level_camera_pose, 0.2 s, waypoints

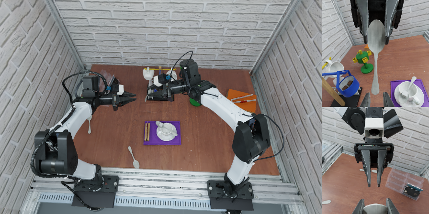R -48 621 477, -97 22 -3, -10 -27 96, 28. L -130 667 479, 98 14 14, 11 25 -96, 17. Camera 932, -1 84 54, 100 1 0
R488655369403522497490473596028 L468667370598514514511525404017

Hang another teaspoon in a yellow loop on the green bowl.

R488655369403522497490473596018 L467664369598513514511526404017
